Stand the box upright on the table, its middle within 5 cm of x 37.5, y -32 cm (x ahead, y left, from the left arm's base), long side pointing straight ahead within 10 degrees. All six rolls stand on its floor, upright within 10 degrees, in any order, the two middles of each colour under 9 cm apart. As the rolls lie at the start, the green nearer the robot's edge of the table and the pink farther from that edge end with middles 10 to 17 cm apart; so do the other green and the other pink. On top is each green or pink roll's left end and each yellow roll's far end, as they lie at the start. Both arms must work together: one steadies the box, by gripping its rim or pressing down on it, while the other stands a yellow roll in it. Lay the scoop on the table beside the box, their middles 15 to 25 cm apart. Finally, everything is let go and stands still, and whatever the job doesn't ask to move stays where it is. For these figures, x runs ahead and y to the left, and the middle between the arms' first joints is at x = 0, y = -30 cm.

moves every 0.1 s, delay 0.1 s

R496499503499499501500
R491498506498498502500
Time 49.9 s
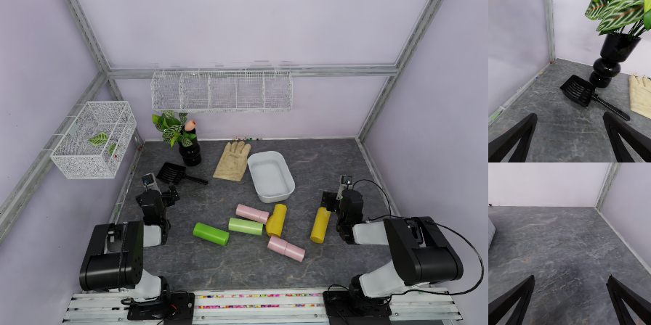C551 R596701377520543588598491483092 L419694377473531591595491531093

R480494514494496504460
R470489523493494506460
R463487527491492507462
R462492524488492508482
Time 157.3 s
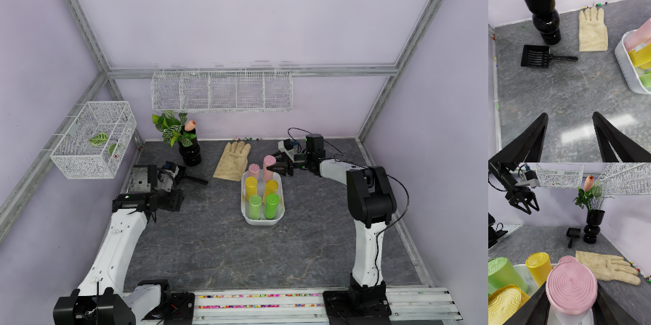C551 R524681395402516506506498600044 L442678357514579559597501476063

R499518494501496503490
R499516494501496503490
R499514494501496503490
R499515494500496503490
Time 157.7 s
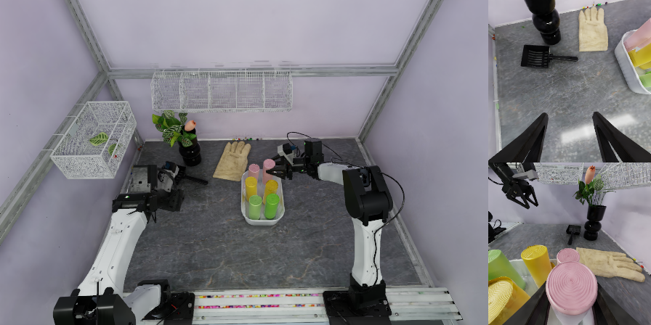C551 R523686395402516506506498600044 L442678357514579559597501476063

R499516493499496503490
R499514493499496503490
R499513492499496502490
R499512492499496502490
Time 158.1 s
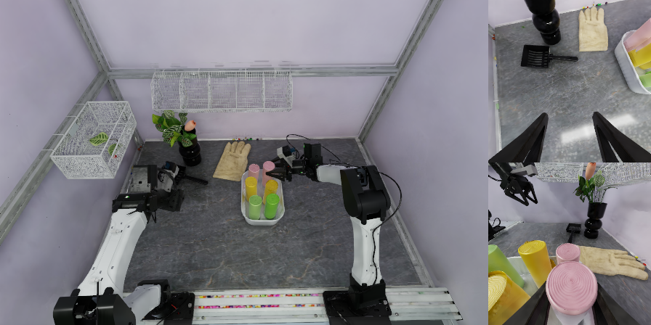C551 R523689395401516506506498600044 L442678357514579559597501476063

R499511492499496502490
R499511492499496502490
R499511492499496502490
R499509492499496502490
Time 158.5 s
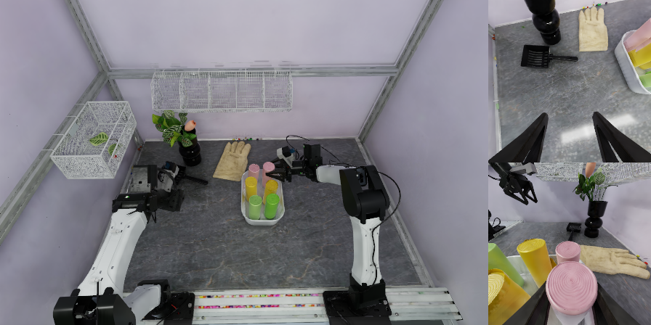C551 R523690395402516506506499600044 L442678357514579559597501476063

R499508492500496502490
R499508492500496503490
R499508492500496503490
R499507493500497502490
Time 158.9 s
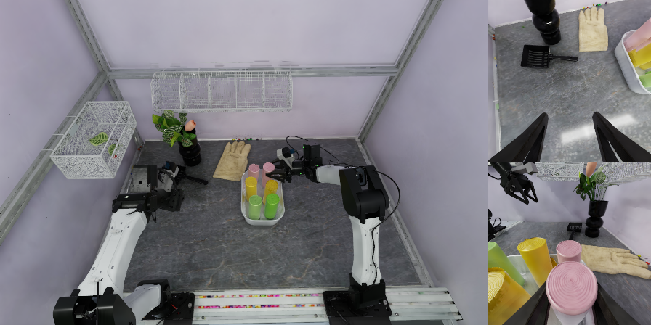C551 R523691394401516505505499600044 L442678357514579559597501476063

R499502496
R500500498
hold
hold
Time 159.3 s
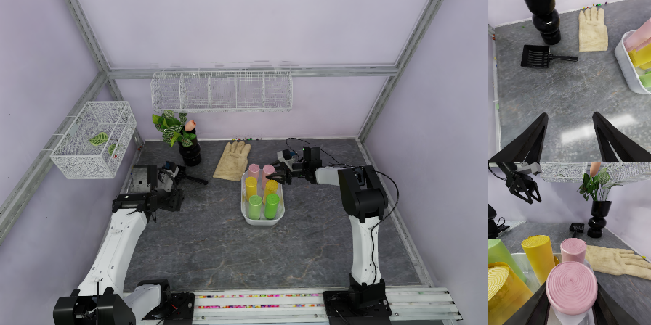C551 R523692393401514503503499600044 L442678357514579559597501476063

hold
hold
R500500500500500500517
R500501500500500500517
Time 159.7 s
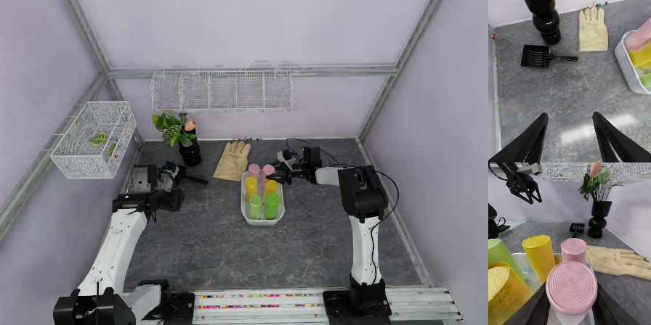C551 R523692393401514502502499600044 L442678357514579559597501476063

R500500500500500500515
hold
R500502501
R500502501
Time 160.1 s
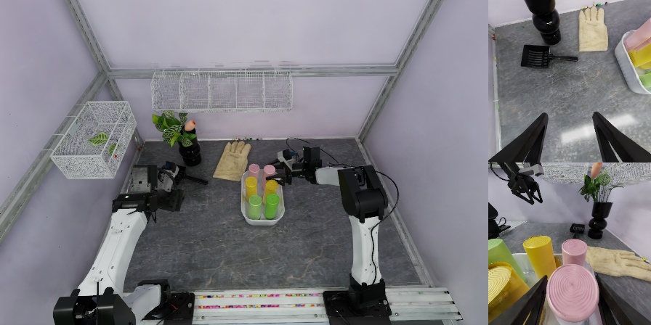C551 R523692393401514502502498600059 L442678357514579559597501476063

R500499501 L499501502500498500500
R500495501 L500502503500496500500
R501485500 L499504507501491499476
R501475500 L499506511502487498476
R504463500499503498500 L498510516503482497486
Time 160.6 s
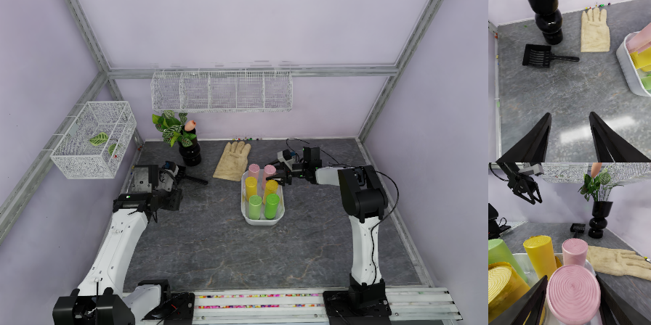C551 R523692393401514502502501600059 L442678358511579560598501480048

R506451500500505497500 L497515518502478496500
R511446500500509495500 L496521519501474496500
R515451500499513493500 L494521520502471496500
R519467498496517490500 L493520521503470496500
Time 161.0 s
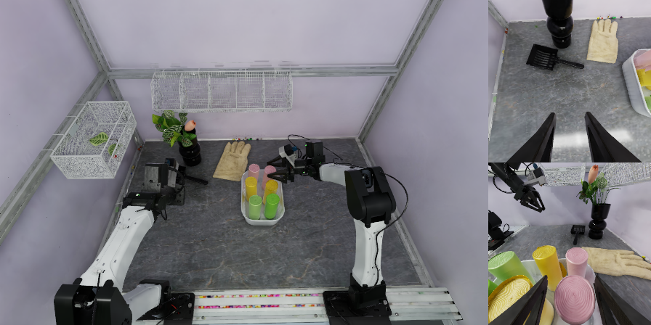C551 R525683391401517504505504600059 L444680363503577564600498497041

R522484495491521488500 L492519521504469496500
R523494495489523487500 L491518520504469496500
R524496496489524486500 L491518519504469496500
R526493497490525486500 L491516519504468496500
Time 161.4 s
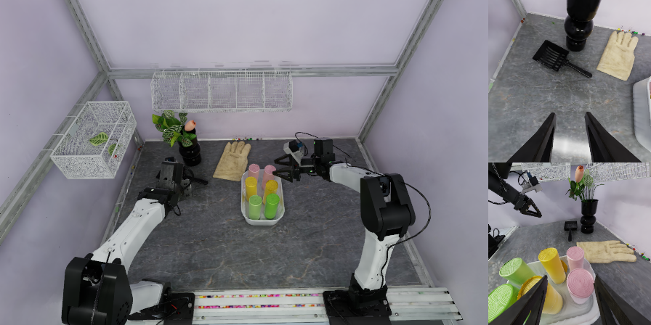C551 R530679389406527518522510597059 L443685369489576564597495523041

R527491497491525486500 L492512521506468496500
R528492496491525486500 L493509524507469497500
R529493496492526486500 L492508524507469497500
R530495495492526486500 L492512525506469497500
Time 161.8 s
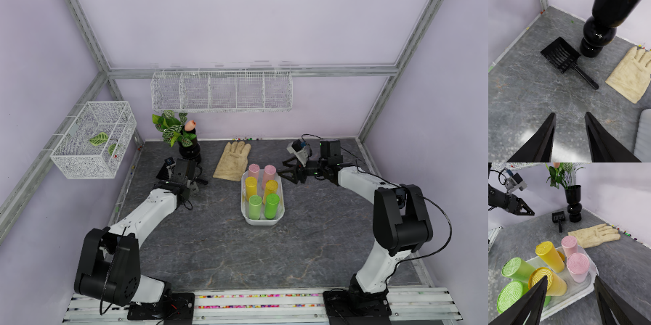C551 R537678387416541534543515589059 L443690375474575560587491548041

R530496493492527486500 L492515525506469498500
R534495490492527487506 L493519526505469498500
R538496486492527487506 L493522525503469499500
R541496480493525487500 L493523523502470499500
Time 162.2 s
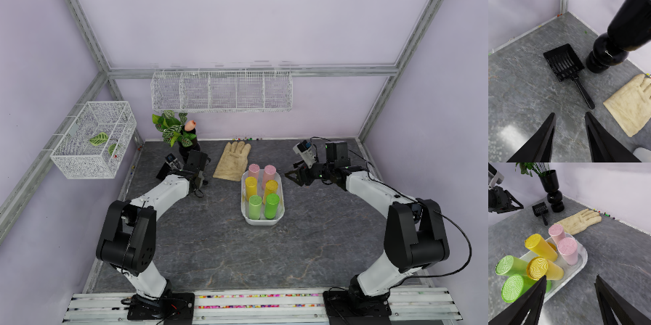C551 R546678384431555548565516575063 L443693385462573556570483569041

R544496477494524487500 L493523520502472500500
R538497480495520489500 L492520510500477501500
R540498479496518489500 L492520507499479501500
R543499478496518489500 L492520507498480502500
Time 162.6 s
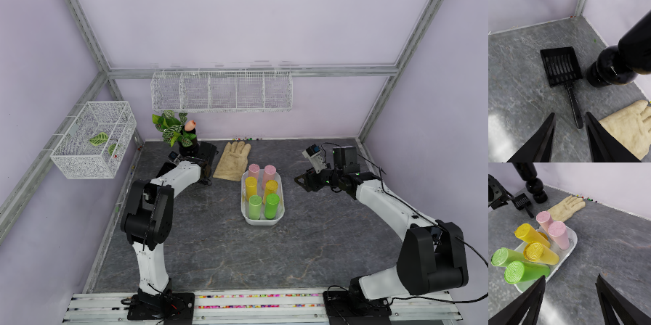C551 R555677377447565555579512560064 L443698395452573549551477583041

R544499475495518489500 L493521509498481502500
R544496473496518489500 L493522505497482503500
R542497474496517490500 L492521500495484503500
R540499474495515490500 L492518498495487504500
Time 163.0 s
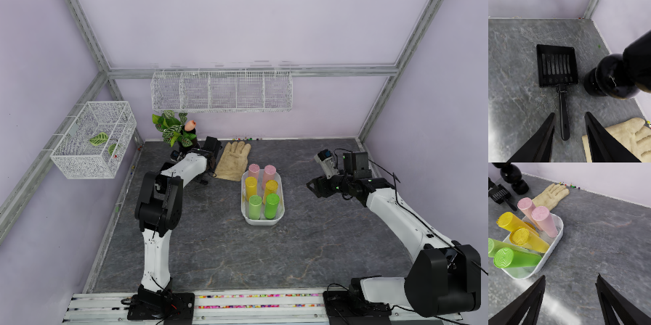C551 R567677371462572559588508547064 L444701402447573544536472589041

R531499480496512492500 L491516494495490504500
R526499483497510493500 L491516491494492505500
R523499484498509494500 L491515491494493505500
R522497485499508494500 L492514492494495506500
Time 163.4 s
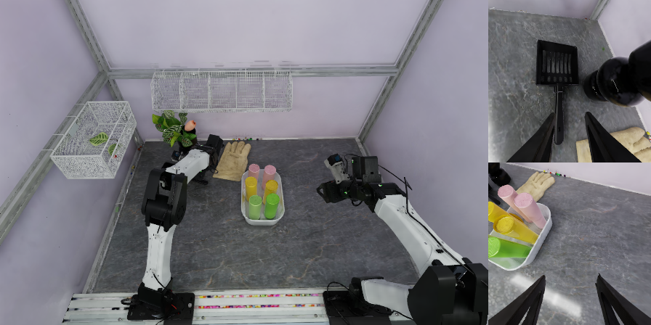C551 R575678365472576558592505538064 L444703404445574540527471592041

R520495487499508494500 L492514492494495506500
R517495490500507495500 L492514491494496506500
R515495491500506495500 L492513491494497506500
R514495492501505495500 L491513490494497506500
